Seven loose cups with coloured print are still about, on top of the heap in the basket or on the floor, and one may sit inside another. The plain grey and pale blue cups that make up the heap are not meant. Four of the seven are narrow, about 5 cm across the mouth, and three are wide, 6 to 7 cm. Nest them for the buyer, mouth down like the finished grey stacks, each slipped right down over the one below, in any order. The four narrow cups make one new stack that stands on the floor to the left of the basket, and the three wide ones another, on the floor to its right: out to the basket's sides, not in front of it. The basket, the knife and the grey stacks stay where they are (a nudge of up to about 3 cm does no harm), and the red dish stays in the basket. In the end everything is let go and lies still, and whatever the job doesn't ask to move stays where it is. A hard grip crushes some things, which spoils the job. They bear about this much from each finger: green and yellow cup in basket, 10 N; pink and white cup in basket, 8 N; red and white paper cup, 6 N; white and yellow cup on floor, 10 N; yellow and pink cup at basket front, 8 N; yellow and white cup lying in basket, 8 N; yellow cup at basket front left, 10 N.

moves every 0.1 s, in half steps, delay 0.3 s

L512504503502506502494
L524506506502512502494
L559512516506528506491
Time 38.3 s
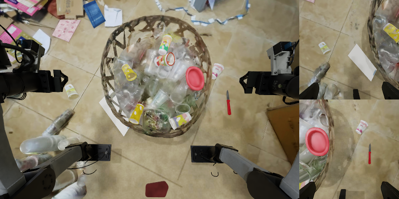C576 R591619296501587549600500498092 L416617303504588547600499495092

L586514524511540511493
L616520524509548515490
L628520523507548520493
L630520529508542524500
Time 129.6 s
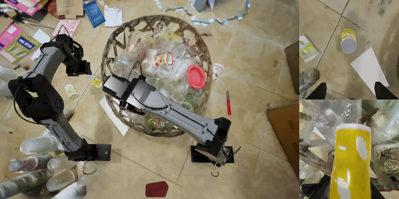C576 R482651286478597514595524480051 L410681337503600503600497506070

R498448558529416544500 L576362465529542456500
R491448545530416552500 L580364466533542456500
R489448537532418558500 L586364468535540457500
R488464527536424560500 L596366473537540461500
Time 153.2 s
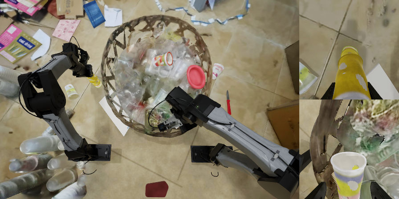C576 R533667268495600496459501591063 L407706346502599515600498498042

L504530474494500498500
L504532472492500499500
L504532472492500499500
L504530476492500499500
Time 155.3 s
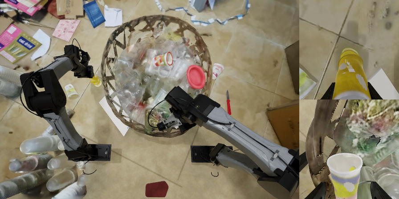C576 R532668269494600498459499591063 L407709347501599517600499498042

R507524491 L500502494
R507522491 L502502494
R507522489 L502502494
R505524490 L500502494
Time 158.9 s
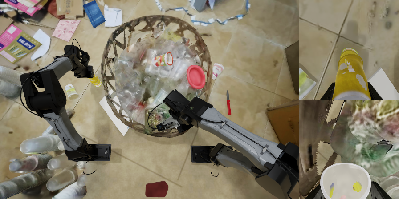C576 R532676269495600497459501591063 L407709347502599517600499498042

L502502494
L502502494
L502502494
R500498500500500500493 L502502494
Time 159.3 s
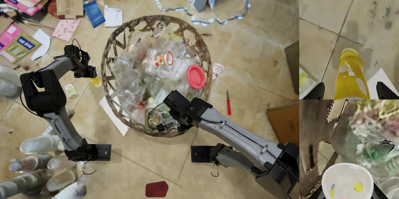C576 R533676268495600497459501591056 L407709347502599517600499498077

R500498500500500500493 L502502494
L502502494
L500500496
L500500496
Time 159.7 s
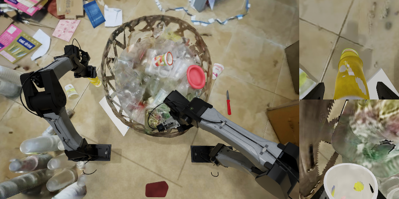C576 R533676268495600496459501591050 L407709347501599517600499498077

L500500496
L500500496
L500500496
hold
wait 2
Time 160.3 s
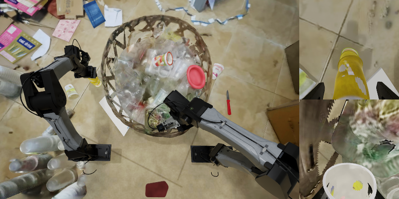C576 R533676268495600496459501591050 L407709347502599517600499498077

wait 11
R500498502500500500505
R500498500500500500505
hold
hold
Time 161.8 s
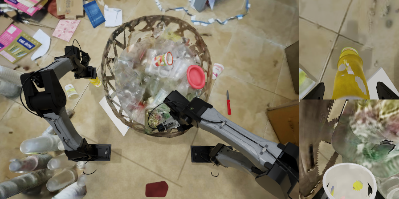C576 R533676268495600496459501591052 L407709346502599516600499498077

hold
hold
R498498502500500502493
R498498502500500502493
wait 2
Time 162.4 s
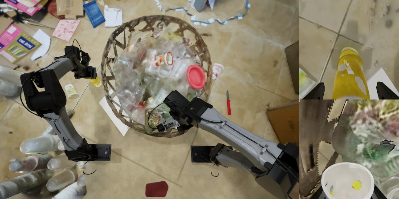C576 R533676268495600496459501591051 L407709346502599516600499498077

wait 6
R498490500 L500494498
R498484500 L500488496
R498456500 L499466492
R498434500 L501448488
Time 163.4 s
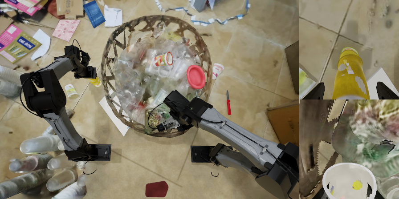C576 R532676268495600497459501591049 L407709347502599517600499498077

R496406502 L501426486
R494390504 L501412484
R494410504 L499426490
R492438507 L498442502
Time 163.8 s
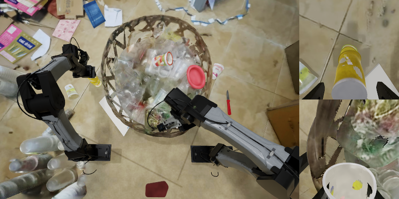C576 R533663268496600496459503591049 L407700344502599516600499498077

R498474502 L499468508
R498494500 L497484510
R500504500 L497488512
R500506498 L497488512
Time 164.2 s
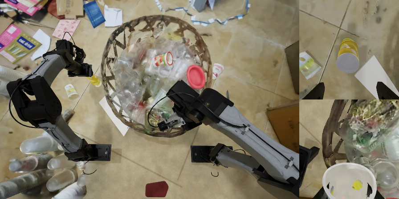C576 R532652269494600498459499591049 L408692342502599516600499498077

R500506498 L497488512
R500506498 L497488514
R500506500 L497488514
R500506500 L497488514
R500506498 L497488514
R500506500 L497488512
R500506500 L497494510
R500506500 L498496506
R500506498 L498496506
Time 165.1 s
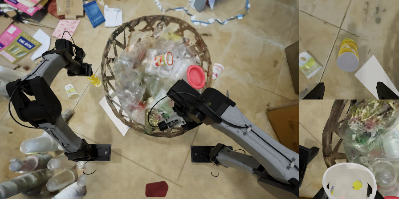C576 R532651269494600498459499591049 L408691342502599516600499498077

R500506498 L498496506
R500506500 L498496506
R500506500 L498496506
R500506500 L498496506
R500506500 L498500504
R500506500
R500504500
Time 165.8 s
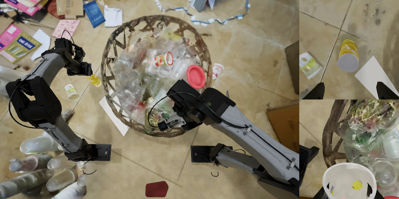C576 R532651269494600498459499591049 L408690343501599517600499498077

hold
hold
hold
hold
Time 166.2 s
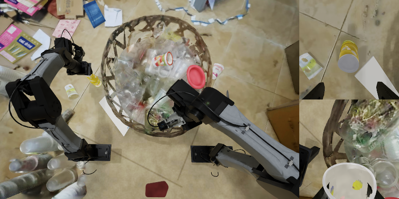C576 R532652269495600497459501591049 L407690343501598517600499498077

hold
R504500506502508500500 L502492494
R509500513504514500500 L505480488500498498500
R524502530508534499500 L516444471506496496495
R539502545512552497500 L525408458512494495495
R558502558516572497500 L543378433516490495494
R573502563518586497500 L556372418516488493500
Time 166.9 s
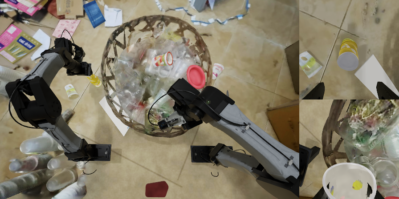C576 R534652270494600497464501593049 L408688342502599516600499497075

R584500560518594497500 L576386407509484491500
R590502554518596497500 L586398406508482493500
R592500548516596497500 L596414405506480500500
R593498544516596499500 L598422405506478504500
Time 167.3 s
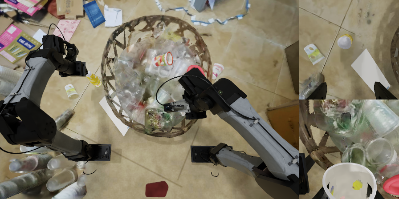C576 R543651281494600507503493600049 L414664330501597526600498501070

R595494540516598501500 L604434409511480511500
R597490533516598503500 L606444414515480517500
R594484528515598507500 L613460420525486518500
R592476526517596511500 L611468430535490520500
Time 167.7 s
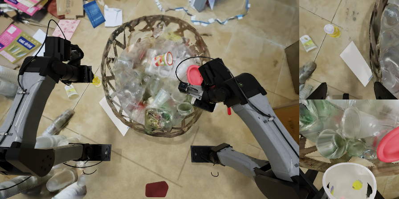C576 R556650290497599517550487586049 L433646315500595532600499503070

R572452527516590525500 L612474436545492515500
R554428532517584537500 L612478440553492508500
R487414545512550557500 L613478446558490500500
R428420555505516576500 L613472450562490492500
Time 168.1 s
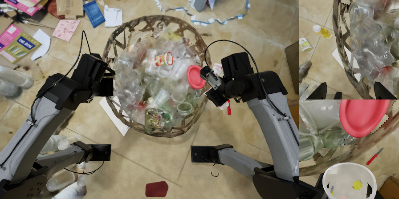C576 R571647294502598522586487550049 L458638301496588547600507495070

R385464578500496586500 L615468458565482481500
R368498595498492590500 L620470464564478475500
R371520603490510587500 L629470475566470467500
R377524599480524586500 L637456484569466455500
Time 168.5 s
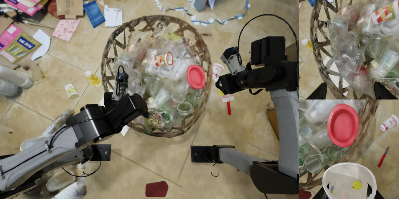C576 R567635304476593529593513533049 L482631289505570571599503490070

R373510571464532583500 L637462505571460449500
R365498541448532582500 L632476519570460447500
R356486502433520579500 L589492536557464460500
R352470478429508577500 L547498543542472475500
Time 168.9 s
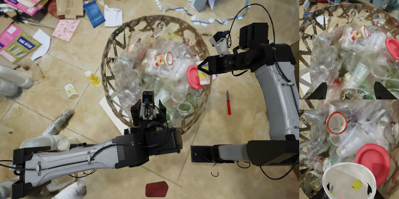C576 R548640324440575529580556523049 L510628284508541591598482500070

R365460457435494571500 L512494533527482490500
R380456446440486564500 L494496526516488503500
R413460454455486549500 L489512517509492513500
R437466462466488536500 L491520509507494516500
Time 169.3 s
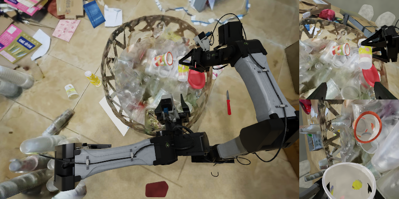C576 R528639323420558512558581499049 L521626288504522597592461505070

R462478477480492523500 L490524503505496514500
R477488486487496515500 L490526503503496514500
R485496491493496509500 L490526503503496512500
R487502491492498505500 L492524503503496510500
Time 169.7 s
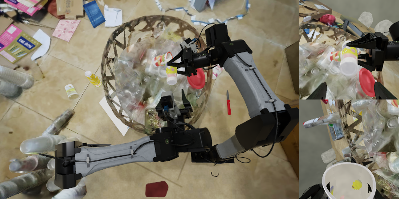C576 R518634317409542499541590486049 L521624290502519598592461505070

R489504493494498502500 L492524503503496512500
R489506493494498502500 L492524503503496510500
R489506493 L492522503503496510500
R489506493 L492522503503496510500
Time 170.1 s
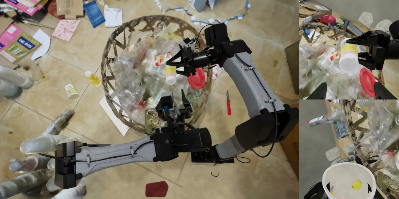C576 R518633317408539498539591485049 L521624290502519598592462505070

R489506493 L492522503503496510500
R489508493 L492522503503496510500
R491508493 L492522503503496510500
R493510492 L492524503503496510500
R496510494 L496520502503496508500
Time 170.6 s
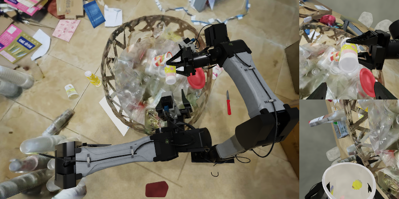C576 R517633317408538498538591485049 L521624290502519598592462506070

R498510494 L498514502500498506500
R498510494 L500512500
R498510494 L500508500
R498510494 L502508500
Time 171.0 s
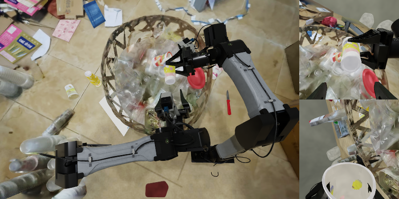C576 R517632317407538497538591485049 L520626290500518598593465506070

R498510494 L502508500
R498510494 L502508500
R498510494 L502508500
R498510494 L502508500
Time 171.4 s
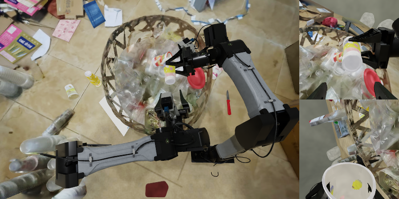C576 R517632317407538497538591485049 L520626290500518598594466506070

R498506498 L502508500
L502508500
L502508500
L502508500
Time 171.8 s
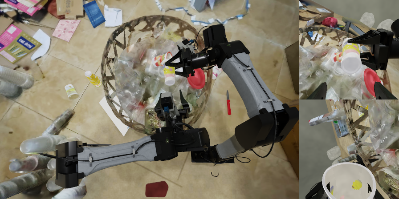C576 R516634316408538496538591483049 L520626290500518598594466506070

L503506512
L504506524498500498500
L501508544496500500500
L500512552492502505500
L501514550488504507500
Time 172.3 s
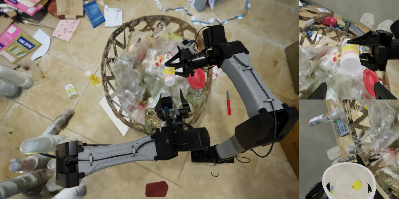C576 R516634316408538496538591483049 L520626292499517598593463507070

L506514532491508509500
L514512523492510505500
L515514521492510505500
L512518521492508507500
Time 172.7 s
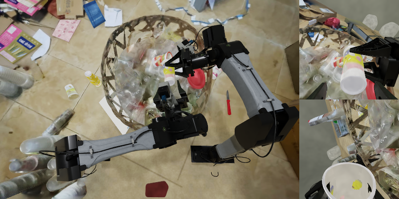C576 R516634316408538496538591483049 L518626301496519598592462511070

L510518521494508504500
L513518517494508502500
L511518513494508504500
L511516513494508504478
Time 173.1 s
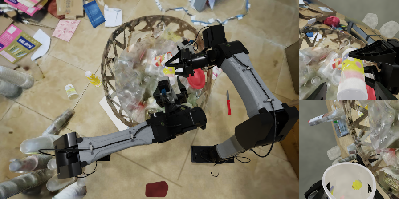C576 R516634316408538496538591483049 L518626305497520598592462511070

L511516513494508504478
L511516511494506504490
L513516507494506502500
L514514503496508502500
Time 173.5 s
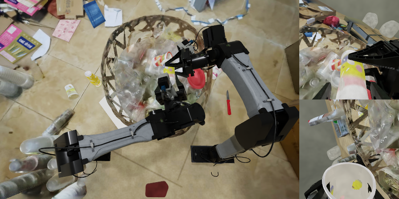C576 R516634316408538496538591483049 L518627307497520598592463510048

L512508501496506500500
L510508501496506500500
L510508499496506500500
L510506499496506500500
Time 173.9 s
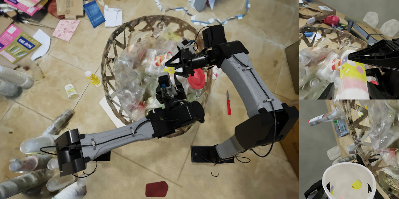C576 R516634316408538496538591483049 L519628308497521598593464510048

L510506499496506500500
L510506499496506500500
L510506499496506500500
L510506499496506500500
L510506499498506500500
L508504499
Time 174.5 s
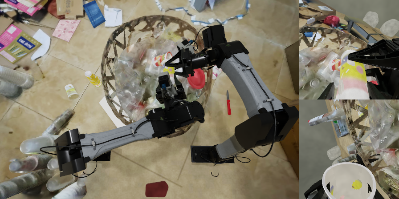C576 R516634316408538496538591483049 L519628308497521598593465510048

L504504500
L502504500
L502504500
hold
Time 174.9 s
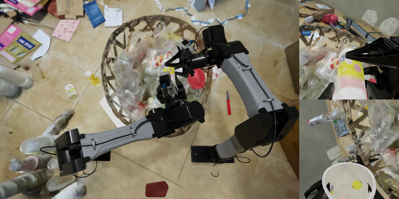C576 R516634316408538496538591483049 L520629308499522598593465509048

hold
hold
hold
hold
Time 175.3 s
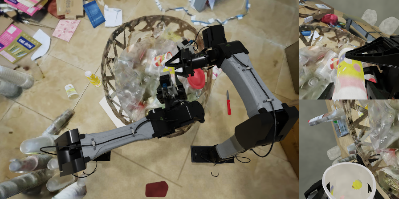C576 R516634316408538496538591483049 L520629308500522598593465508048

hold
hold
hold
L500500500500500500493
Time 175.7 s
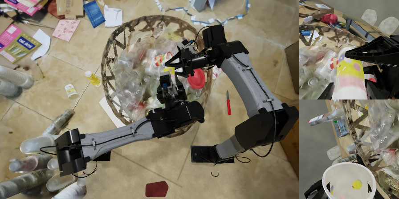C576 R516634316408538496538591483049 L520629308500522598593465508048

L500500500500500500493
hold
hold
hold
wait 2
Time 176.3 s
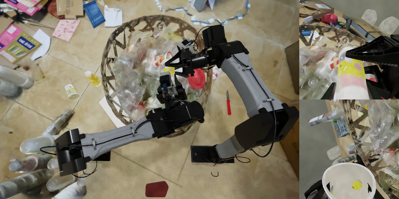C576 R516634316408538496538591483049 L520629308500522598593465508042

hold
hold
hold
R500500500500500500525
R500500498500500500525
R500500498500500500512
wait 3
